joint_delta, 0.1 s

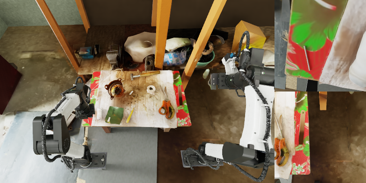R joints -13 76 98 -83 -6 -10, 277 -356 322, 50 0 -87, -2 -100 -1, 94. L joints 1 87 52 -57 0 -11, 234 316 58, -3 1 -100, 22 -98 -1, 21. Camera -114 24 916, 51 0 -86, -2 -100 -2

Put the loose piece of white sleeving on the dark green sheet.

L557486499501498498499
